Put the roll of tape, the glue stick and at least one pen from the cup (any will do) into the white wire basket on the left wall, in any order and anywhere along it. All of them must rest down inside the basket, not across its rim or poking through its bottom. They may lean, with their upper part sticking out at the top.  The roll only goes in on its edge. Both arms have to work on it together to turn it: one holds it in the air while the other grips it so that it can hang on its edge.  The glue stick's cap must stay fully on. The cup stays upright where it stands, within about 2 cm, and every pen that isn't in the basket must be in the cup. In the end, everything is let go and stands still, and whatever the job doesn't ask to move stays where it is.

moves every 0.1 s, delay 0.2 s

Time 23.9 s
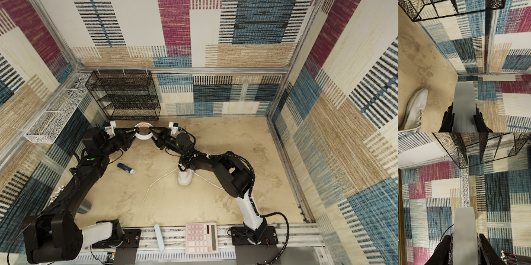C551 R441649376413481545475597493046 L426647376557518580524403505020

R500501501499500499519
R500501501499500499506
hold
hold
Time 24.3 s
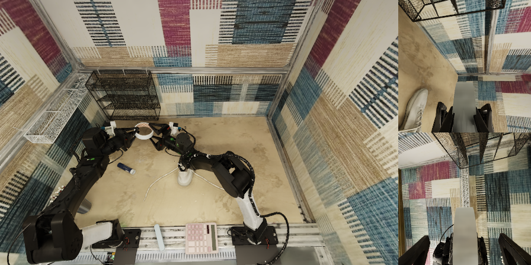C551 R441649376413481545475597493085 L426647376557518580524403505020

hold
R519504491
R538508481
R554507473 L480488500500500502500
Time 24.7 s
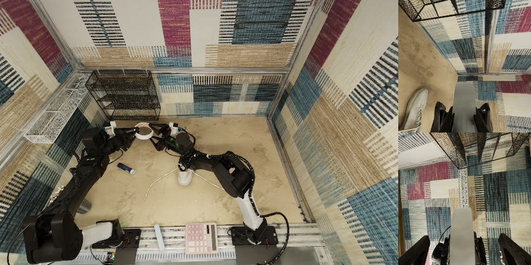C551 R441651376413482546476597492085 L426647376557518580524403505020

R561492472505499505500 L461478499500499503500
R556479476508500508500 L447465499502497510500
R548478476509499509500 L450462498502497517500
R535480480508498508500 L460470498499496524500
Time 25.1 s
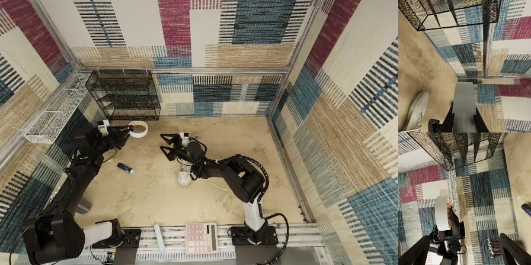C551 R456661368412491547482597486085 L417641376552518583525403505020

R527483483507498506500 L465480499497494528500
R517483490506498506500 L466489500495491531500
R510482493506499505500 L463492501494488533500
R505483496505499505500 L460491502494486534500
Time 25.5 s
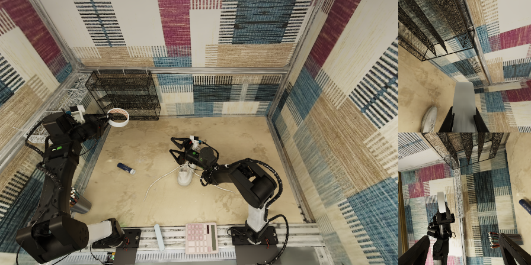C551 R467660362412487546479597488085 L403622376542520589546411499020

R504486497504499504500 L458489503495485535500
R504487497504499503500 L456488503496484536500
R504488497504499503500 L455486503496483536500
R504488498504500503500 L454484503496483536500
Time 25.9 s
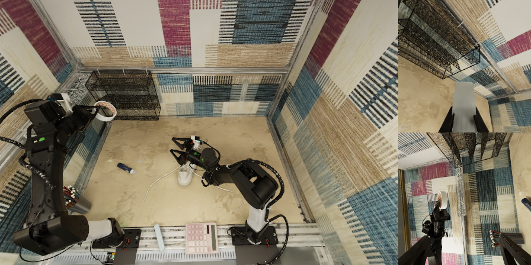C551 R467659362412485546478597489085 L395612376525528593568427503020

R504488498504500503500 L453481504497483536500
R505488498504500503500 L453480504497483536500
R505488498504500503500 L452479504497483536500
R504488498504500503500 L456481504497484533500
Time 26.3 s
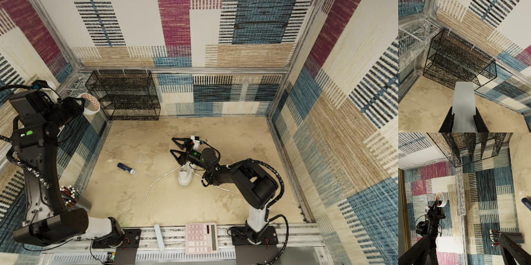C551 R467659362412485545478597489085 L385602376501529596587453513020

R505488498504500503500 L460482504497485530500
R505488498504500503500 L467488504497488525500
R505488498504500503500 L472490504498490520500
R504488498504500503500 L479495504498493514500
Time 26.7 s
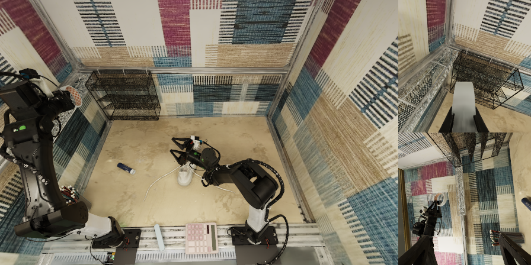C551 R467659362412485545478597489085 L374593376478524595595485526020

R504488498504500503500 L485495506500495510500
R504489499503500503500 L490496506501496507500
R504490499503500503500 L492496506501497505500
R503491499503500502500 L492498507500498504500
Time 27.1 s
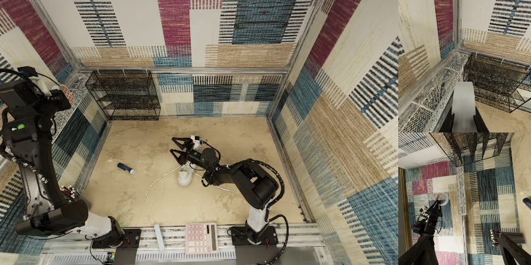C551 R468658361412484545477597490085 L371592376471523593595496530020

R503492499502500502500 L493499507500498503500
R503493499 L494499507500498503500
R503493499 L494500507500498502500
R503493500 L494500507500498502500
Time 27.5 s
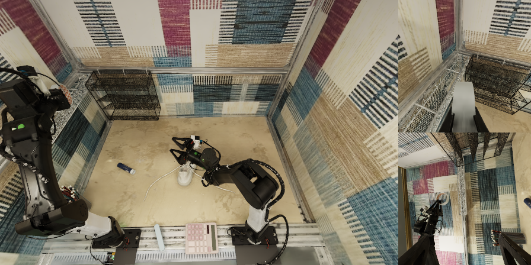C551 R468658361412483545477597491085 L370591376470522593595497531020

R503493499 L494500507500498502500
R503493500 L494500507
R503493500 L494500507
R503493500 L495501506
R503493500 L497500504
R503493499 L499497501
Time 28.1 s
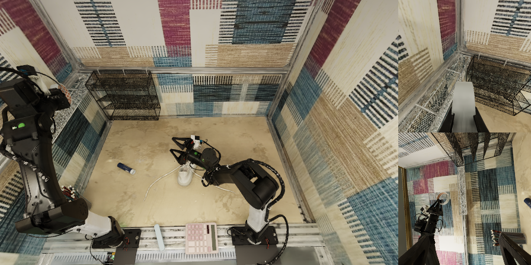C551 R468658361412483545477597491085 L369591377469522592594498533020

R503494499 L500496500
R502496499 L501497500
R501498499 L501497500
L501497500
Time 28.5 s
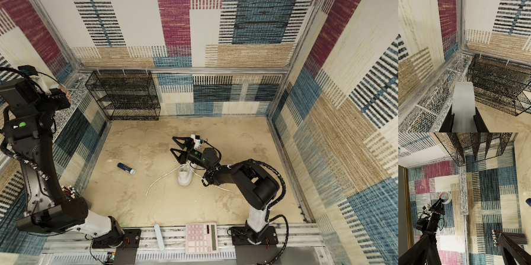C551 R468656361412482545476597492085 L368592377468523592594499533020

L501497500
L501497501
L501498500
L501498500
L501498500
L501498500
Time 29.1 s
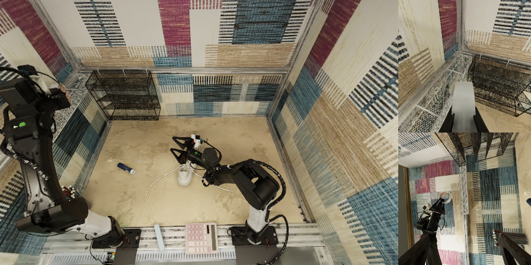C551 R468656361413482545476597492085 L368591377468522592594499533020

L501498500
L501498500
L489499509501503501500
L477500517501506501500
L469502523501507501500
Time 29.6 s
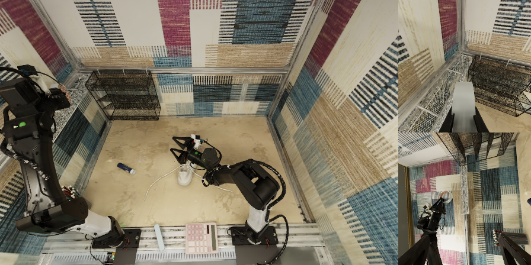C551 R468656361413481545475597492085 L368591377468522592594499533020

L469505527500509500500
L473506529500512500500
L477501525501513500500
L479507525500512499500
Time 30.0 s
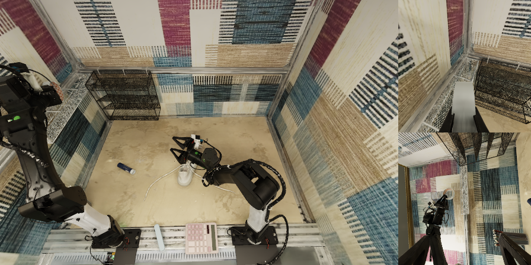C551 R468656361413481545475597492085 L357592383468522592594500533020

L481514526497512499500
L487519523496511498500
L491531523492508496500
L495541520490506495500
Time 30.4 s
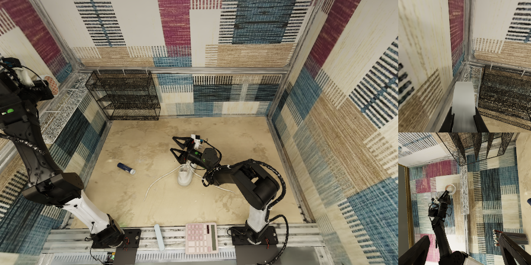C551 R468656361413481545475597492085 L346592393476518595597501524020

L499536516490505495500
L503536513490504495500
L506533511490504496500
L507532509490503496500
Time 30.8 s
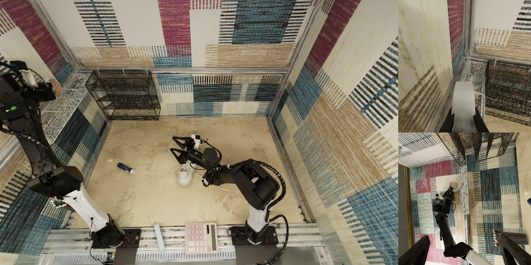C551 R468656361413481545475597492085 L342599399479523595598500522020

L507529508491503496500
L506530508491502495500
L505527506492501496500
L505523504493501496500
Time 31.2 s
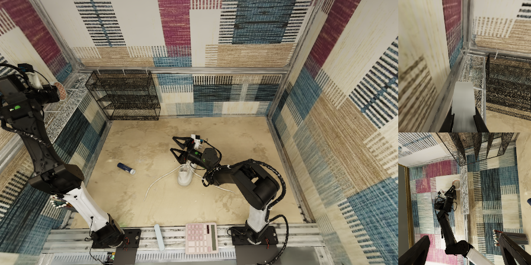C551 R468656361413481545475597492085 L342604401481528594598500520020

L505523504493501497500
L505523503492501497500
L505525503492501496500
L505523503492501496500
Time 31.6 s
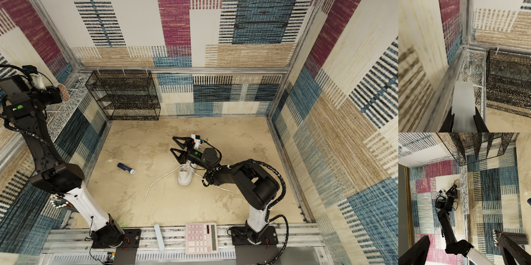C551 R468656361413481545475597492085 L343608402481532593598500520020

L504520503494501496500
L504518502494501497500
L504516501495501497500
L504515501495501497500
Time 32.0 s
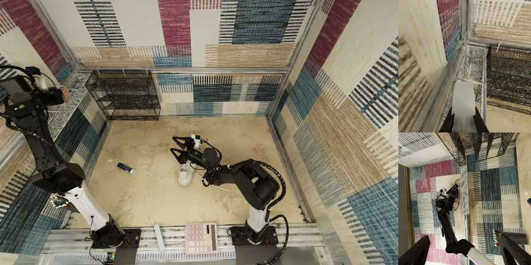C551 R468656361413481545475597492085 L343610403481535592598500520020

L504515501495501497500
L504515501495501497500
L504514501496501497500
L505514502496501497500
L505514502496501497500
L505509501497501497500
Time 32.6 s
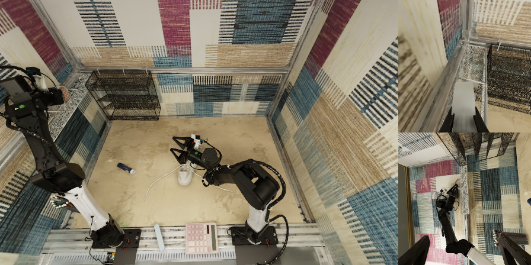C551 R468656361413481545475597492085 L343611403481536591598500520020

L505508500497502498500
L505508500497501498500
L505508500497501498500
L505508500497501497500
L505508500497502497500
L505508500497502497500
L505509501497502497500
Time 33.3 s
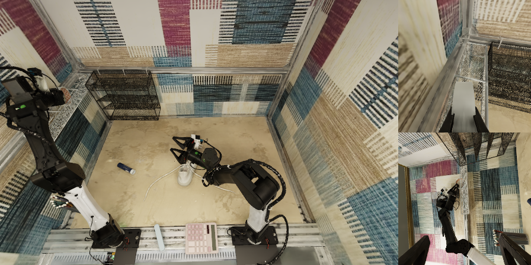C551 R468656361413481545475597492085 L343612403481537591598500520020

L504512501497502497500
L504513501496502497500
L504513501496502497500
L505509501497502497500
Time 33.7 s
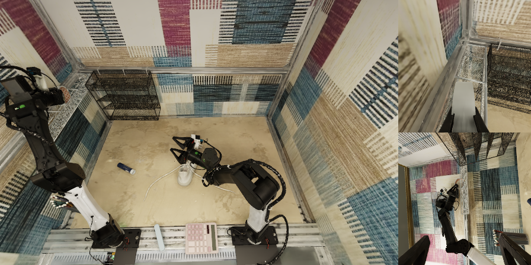C551 R468656361413481545475597492085 L343611403481536591598500520020

L505510501497501497500
L505510501497501497500
L505511501497501497500
L504511501497501497500
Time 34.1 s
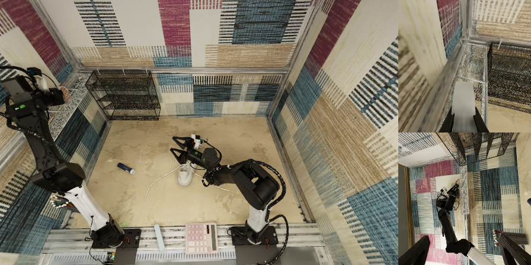C551 R468656361413481545475597492085 L343612403481536591598500520020

L505510501497501497500
L505505500498501498500
L505505500498501498500
L505505500498502498523
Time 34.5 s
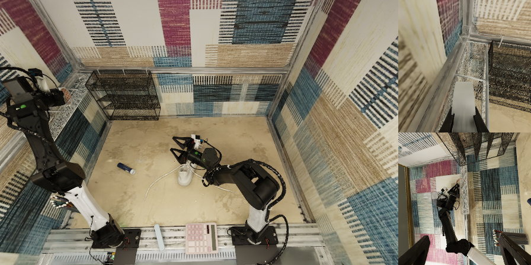C551 R468656361413481545475597492085 L343613403481538591598500520020

L505505500498501498523
L505505500498501498514
L505508500498501497500
L505508500498501497500
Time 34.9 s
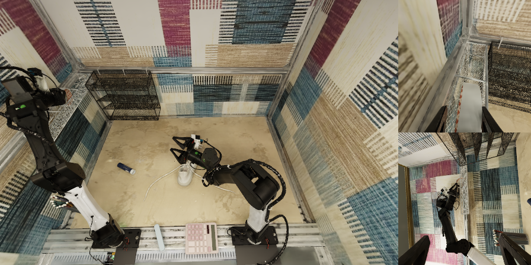C551 R468656361413481545475597492085 L343612403481537591598500520041

L505508500498502497500
L506503499498502498500
L506501498
L509485484501501499500
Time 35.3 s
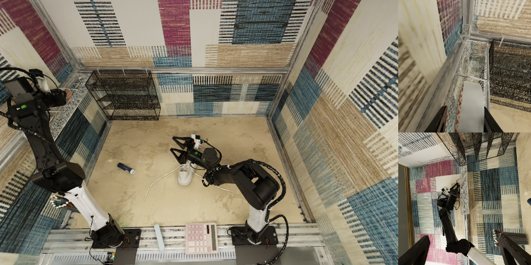C551 R468656361413481545475597492085 L343614404481538591598500520042

L512476471502500498500
L520470455502497497500
L527460440502494497500
L533470431499489496500
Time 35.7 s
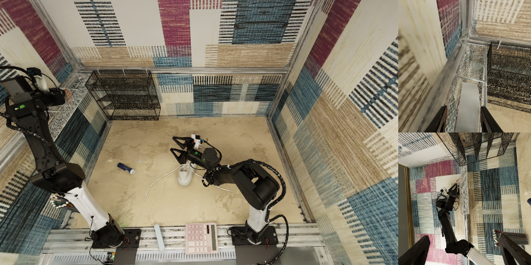C551 R468656361413481545475597492085 L344611402481537591598500520042

L534486430495484494500
L534512432488480490500
L532526438485478487500
L530536439482477486500
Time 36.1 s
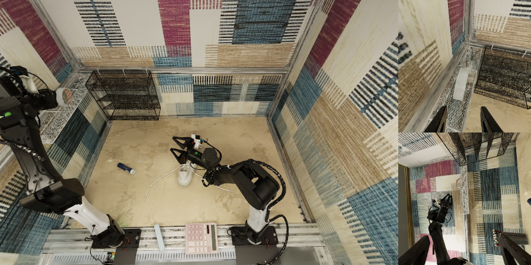C551 R468656361413481545475597492085 L353598381471534589595501530042

L528541435480475485500
L525544431480474486500
L524545427481473486500
L518551426482472486500
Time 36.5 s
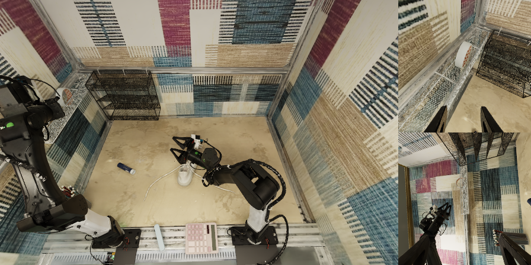C551 R468656361413481545475597492085 L364602365459546579588497547042

L514554426482472487500
L507560429484473487500
L502563433485474487500
L498565436487475488500
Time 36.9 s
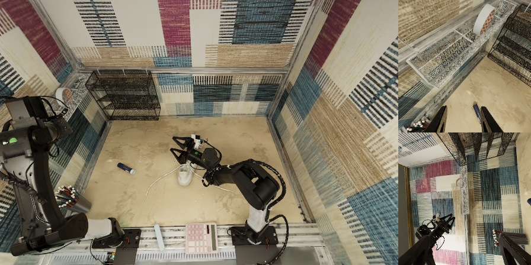C551 R468656361413481545475597492085 L371612346450560562576496565042

L496564441489477489500
L494565442490477489500
L493563443491478489500
L494561446492479490500
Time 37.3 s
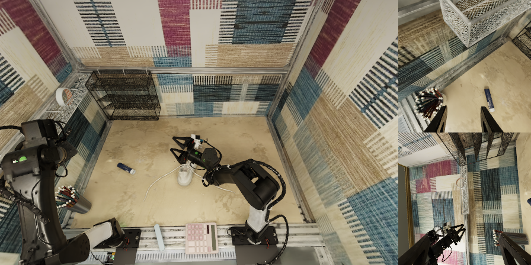C551 R468656361413481545475597492085 L371630329445571545560496580042

L496560449493480490500
L499555457494484490500
L501549463495486489500
L502539472496490490500
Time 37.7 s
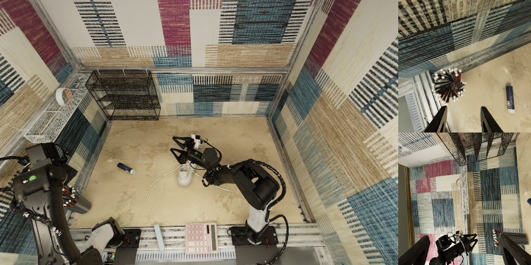C551 R468656361413481545475597492085 L367645314442576529543498590042

L504533478496493491500
L506525487495498493500
L507519492496500494500
L507514494496501495500
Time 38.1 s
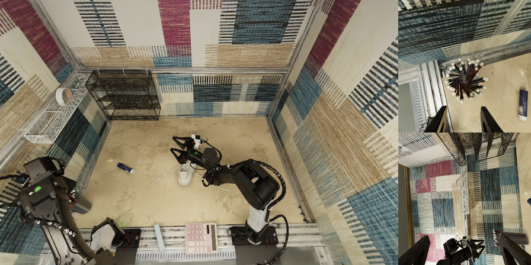C551 R468656361413481545475597492085 L365656304443580520528497596042

L507514493496500495500
L508515493495500494500
L508515492495500494500
L508515492495500494500
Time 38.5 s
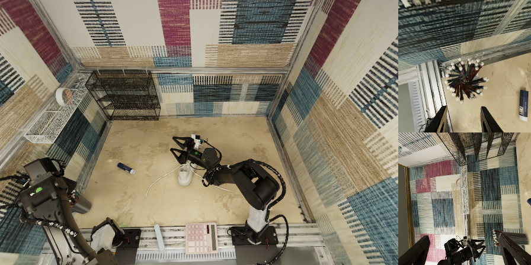C551 R468656361413481545475597492085 L365656304443579520529496596042

L508515492495500494500
L508515492495500494500
L508515492495500494500
L507513492495500495500
L506509493496500496500
L505505495497499497500
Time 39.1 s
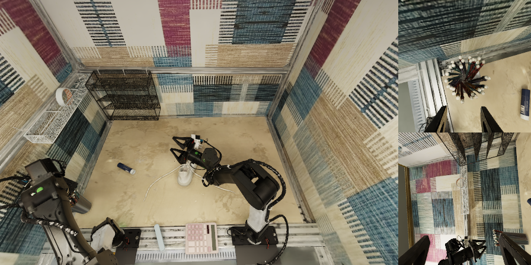C551 R468656361413481545475597492085 L365658304444581520529496596042

L504504496498499498500
L503503496
L503503497
L503503497
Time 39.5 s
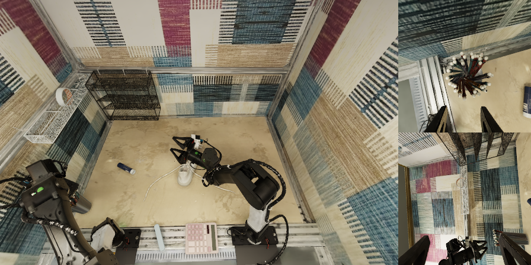C551 R468656361413481545475597492085 L366659303446582518529498596042

L503503497
L503503497
L503503497
L502502497
L501502497
L500501498
hold
